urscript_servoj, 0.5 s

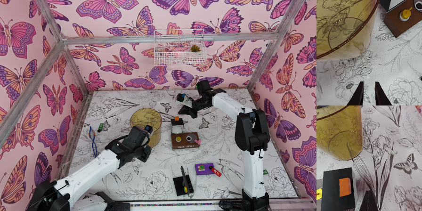R joints 16 127 105 -44 -42 -57, 454 -52 127, 9 74 -67, 99 -13 0, 0. L joints -36 68 43 -34 -2 -4, 244 136 124, 45 -28 -85, -52 -86 1, 17. Camera -117 66 887, 64 0 -77, -2 -100 -2
servoj([0.2791, 2.2174, 1.8309, -0.7687, -0.7393, -0.9952]) # right
rq_move(255) # right
servoj([-0.6230, 1.1889, 0.7530, -0.5850, -0.0432, -0.0706]) # left
rq_move(207) # left

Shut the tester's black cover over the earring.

servoj([0.3193, 2.2163, 1.7756, -0.6782, -0.7178, -0.9432]) # right
rq_move(205) # left
